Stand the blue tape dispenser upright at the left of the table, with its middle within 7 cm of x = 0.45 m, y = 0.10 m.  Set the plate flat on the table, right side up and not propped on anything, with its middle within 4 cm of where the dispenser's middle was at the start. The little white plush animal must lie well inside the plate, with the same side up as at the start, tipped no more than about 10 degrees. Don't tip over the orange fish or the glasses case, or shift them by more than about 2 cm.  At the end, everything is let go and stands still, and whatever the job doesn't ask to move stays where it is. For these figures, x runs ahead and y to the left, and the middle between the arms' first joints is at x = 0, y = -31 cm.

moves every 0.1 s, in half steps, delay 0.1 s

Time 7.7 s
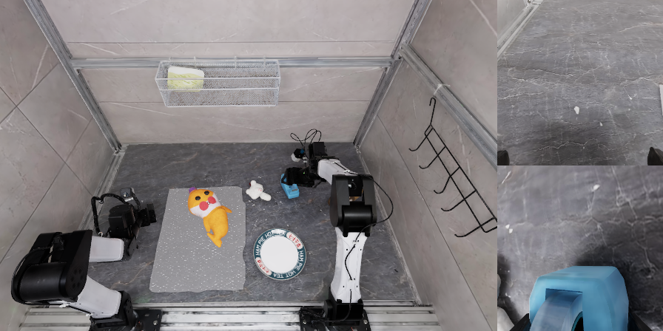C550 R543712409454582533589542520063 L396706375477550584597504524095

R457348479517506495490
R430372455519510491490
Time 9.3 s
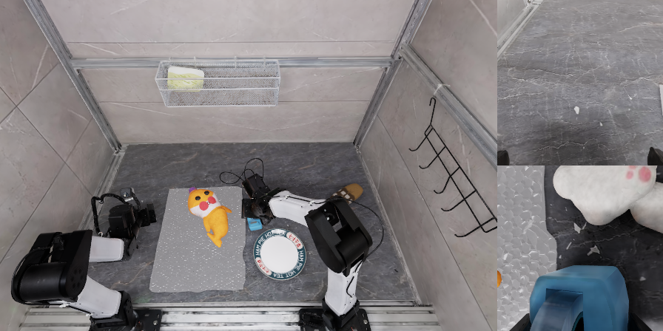C550 R505713373481589541598518506063 L396706375477550584597504524095

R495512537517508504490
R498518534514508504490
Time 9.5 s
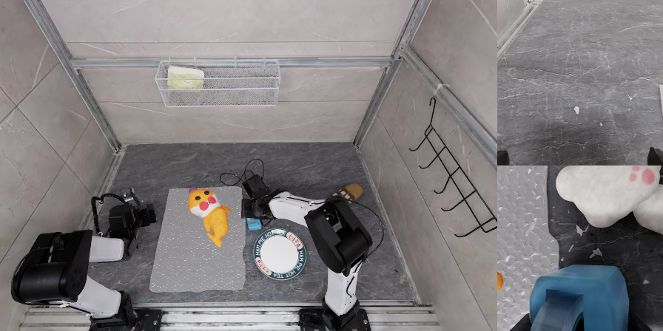C550 R504713374480588542598519506063 L396706375477550584597504524095

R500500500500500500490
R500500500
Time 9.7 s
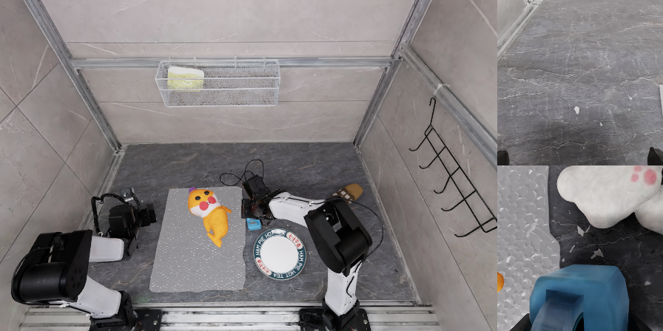C550 R504713374479588543598520507063 L396706375477550584597504524095

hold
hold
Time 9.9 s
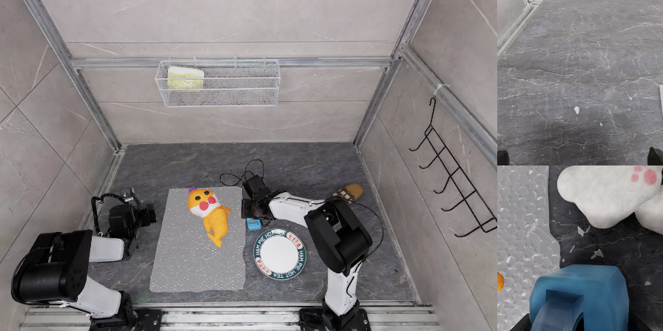C550 R504713374479588543598520507063 L396706375477550584597504524095

R501500501500500500530
R501500501500500500530
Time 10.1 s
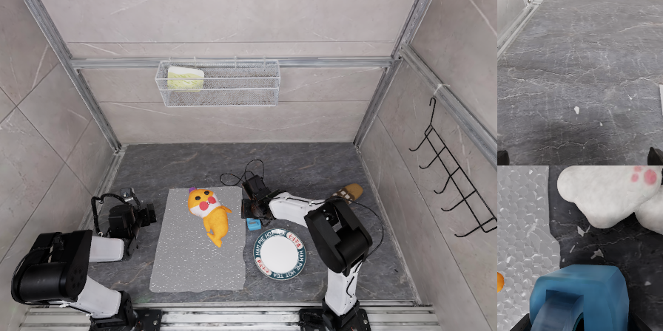C550 R504713374479588543598520507065 L396706375477550584597504524095

R501500501500502500526
R504498504
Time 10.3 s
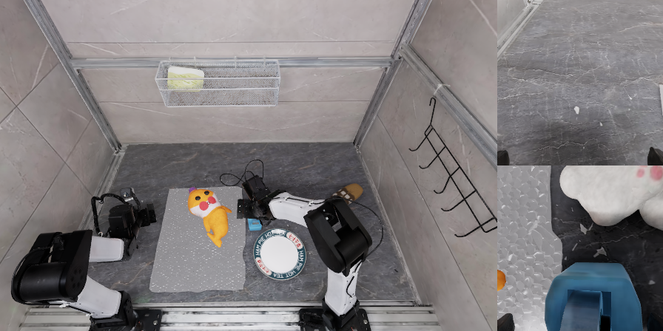C550 R504714373478588542598521507091 L396706375477550584597504524095

R504496504
R504496504
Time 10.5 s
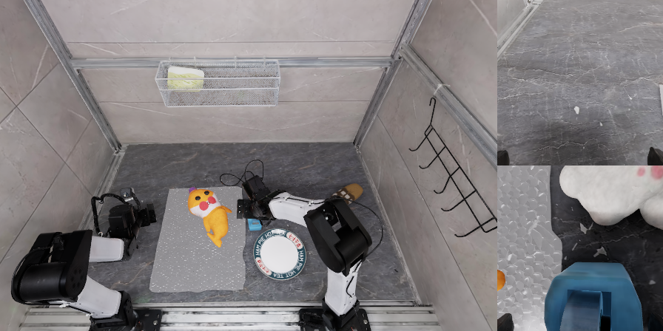C550 R504714373478588542598521507092 L396706375477550584597504524095

R504496504
R504496504
R504496504
R503498503
R501498501
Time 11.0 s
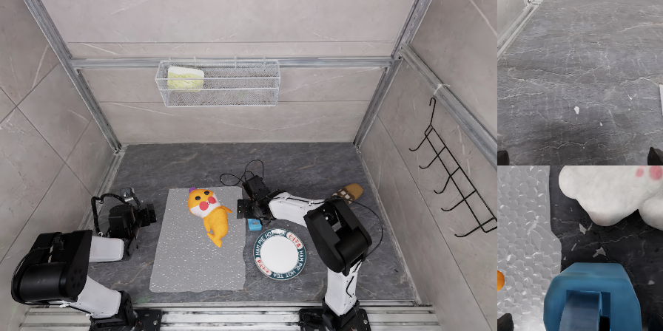C550 R504714374479588542598520507092 L396706375477550584597504524095

hold
hold
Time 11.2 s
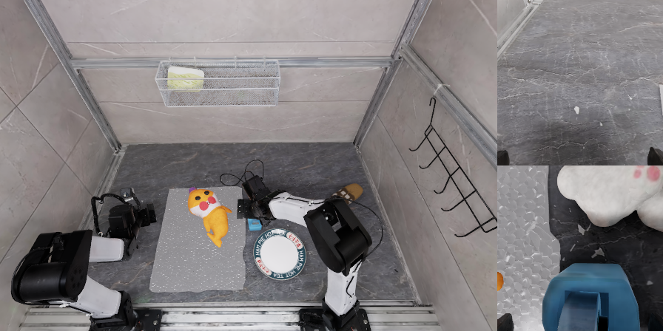C550 R504714374479588542598520507092 L396706375477550584597504524095

hold
R501484499 L513492499497500500500
R502470496 L526486498
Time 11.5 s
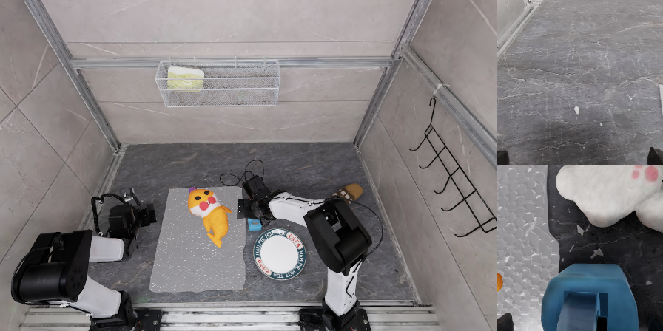C550 R504714374479588542598520506092 L397706374477550584597504524095

R505430490 L560462494492502497500
R505388487 L584436494489502497500
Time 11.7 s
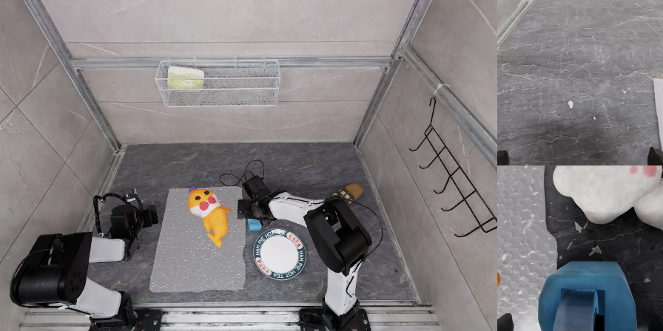C550 R505714373480589541598519506092 L400706374479552583598505522095

R509358483504498504500 L605418491483500496500
R517356477504498507500 L611426480476496497500
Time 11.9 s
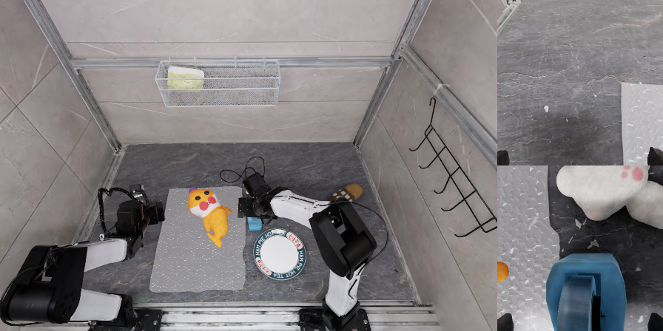C550 R505706372480589541598519506092 L409699375484552584599503517095

R548410449492498518489 L612450466466492498500
R573460426482496527489 L610466457460490501500
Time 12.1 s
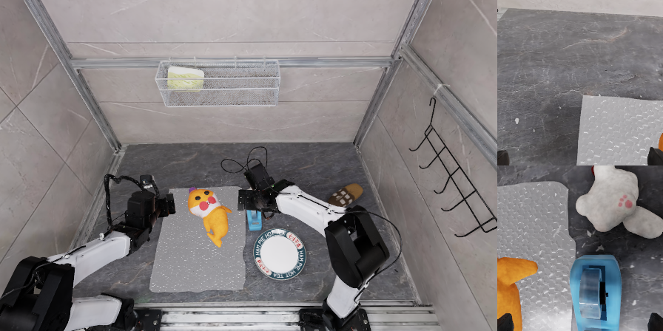C550 R506694372477587544597522507090 L422690376489554584599501513095

R602504405474494540481 L610474454459488502500
R609522393472488550487 L610480457460488504500
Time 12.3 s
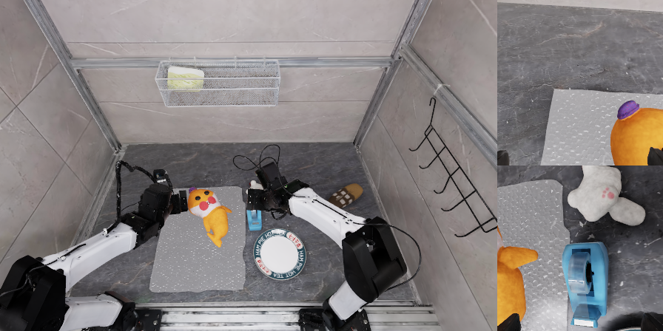C550 R514692367472587542596529503079 L435684374492560580600500510095

R597520390474484558481 L613498457460488504500
R586510392478480565487 L613506457462488505500
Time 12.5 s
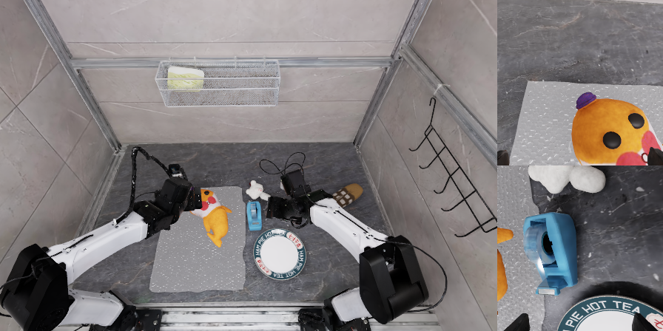C550 R527695359465587536592539496067 L448681373495566575600499508095

R578506392482476570480 L617522459464490505495
R576506388484474571487 L619532462466492504495
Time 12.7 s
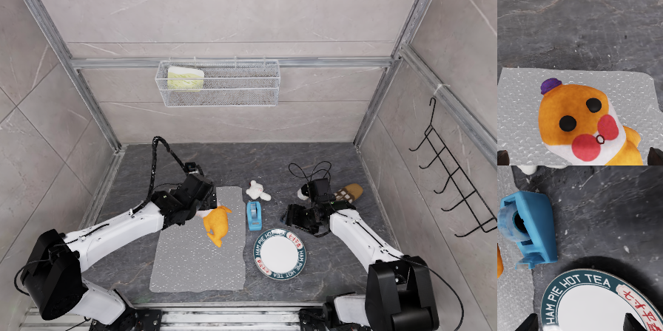C550 R538698352454583531585551491054 L460681371496573569600499507094

R567506386487472572482 L616546465469492504495
R557504387488470570488 L619552468469494504500
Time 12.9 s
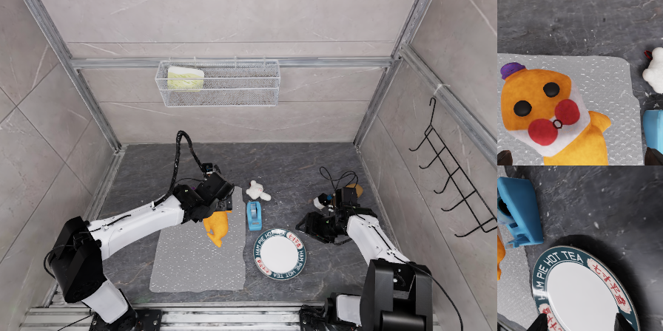C550 R548700346443577528577562487042 L473683369497578563600499507090

R530514402494472562488 L619556468472496501500
R511512423503474554493 L618558469473496500500
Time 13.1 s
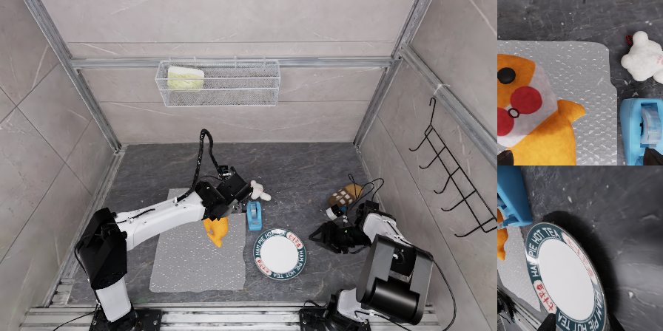C550 R556705338431569521567572483033 L484687368497582558600499506089

R488516457512480537500 L595556471479496503500
R477526478513486526500 L578552476483496505500
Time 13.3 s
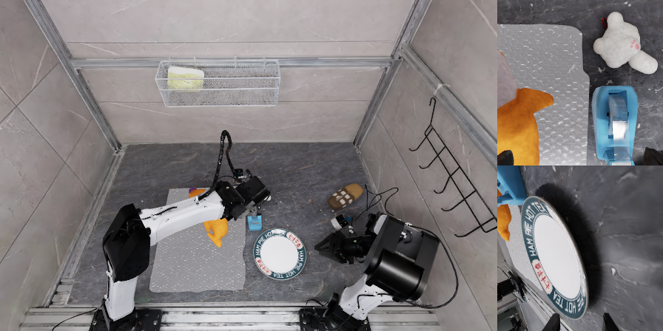C550 R558708332423562516560579484028 L496691366499585553600498506089

R472522490512492519500 L545542478488496505500
R476518497511496515500 L525530483493494507500
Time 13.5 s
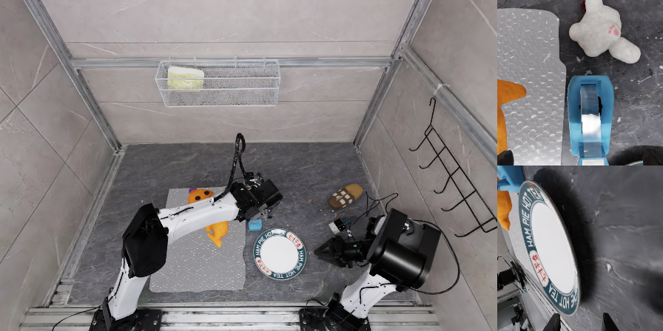C550 R557712330420558513557581487028 L503695365499586550600498506089

R483504505511500512500 L503518489495494507500
R483494505508502512500 L497510494497496506500
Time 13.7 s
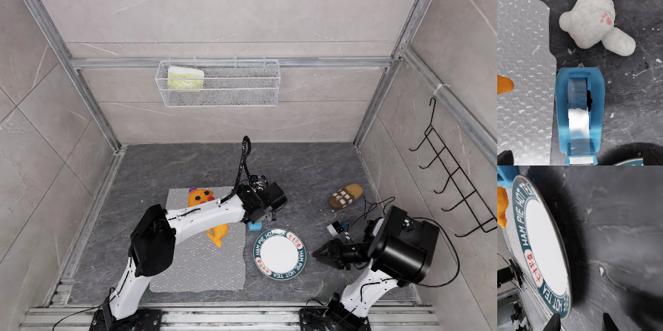C550 R557714330419557513556582489028 L506697364498587549600498506089

R483488502505502512500 L492508494497498506500
R482486501504502513500 L490508495497498506500
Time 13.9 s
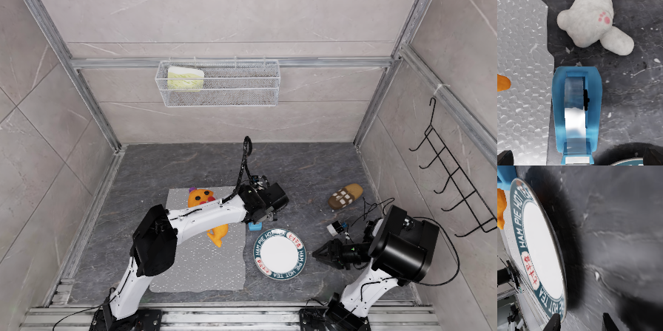C550 R557715330420558514557582490028 L506697364498587549600498507089

R482484498501500513500 L490508495497498506500
R482484498501500513500 L490508495498498507500
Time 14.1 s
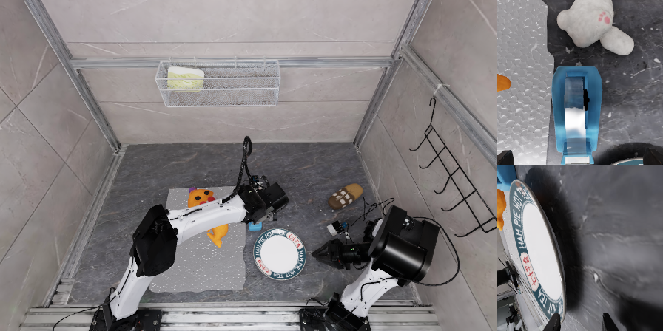C550 R557715331420557515557582491028 L506697364498587549600498507089

R483486496499500511500 L493506495498498507500
R486488494498500510500 L494506497
